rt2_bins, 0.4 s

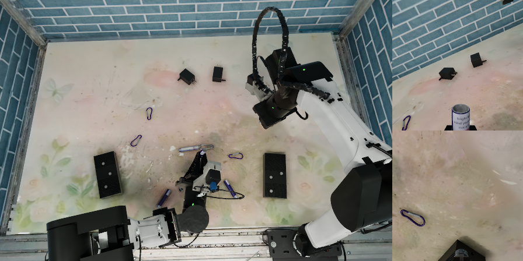R 337 -204 125, 4 15 -99, 48 -87 -11, 2. L 231 -20 131, 99 -16 -5, -17 -91 -37, 12. Camera 52 -13 828, 35 0 -94, -3 -100 -2

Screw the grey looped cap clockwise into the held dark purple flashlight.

0 115 153 160 143 106 233 255 128 128 128 128 128 128 255
